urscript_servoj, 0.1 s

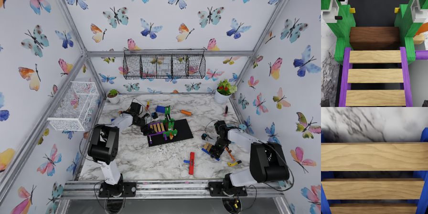R joints 3 86 43 -49 1 -47, 213 -293 16, -2 0 -100, 77 -64 -2, 94. L joints -13 104 67 -31 41 56, 356 114 89, 13 -70 -71, -98 -20 2, 94. Camera -117 68 881, 63 0 -78, -1 -100 0
servoj([0.0459, 1.5045, 0.7542, -0.8500, 0.0173, -0.8278]) # right
rq_move(2) # right
servoj([-0.2285, 1.8146, 1.1758, -0.5442, 0.7163, 0.9851]) # left
rq_move(3) # left

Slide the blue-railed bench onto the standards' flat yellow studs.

servoj([0.0510, 1.5095, 0.7631, -0.8407, 0.0113, -0.8338]) # right
rq_move(0) # right
rq_move(0) # left
